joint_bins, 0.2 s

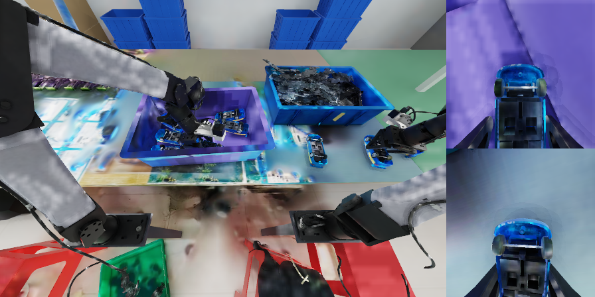R joints -53 111 74 -48 -10 -38, 248 -583 37, 21 5 -98, -26 -96 -10, 51. L joints -33 111 71 -44 28 76, 261 52 37, -19 -43 -88, -94 35 3, 63. Camera -23 -1 458, 55 -1 -84, -2 -100 1

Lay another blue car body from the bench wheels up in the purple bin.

129 121 148 101 128 129 99 128 125 134 120 128 128 177
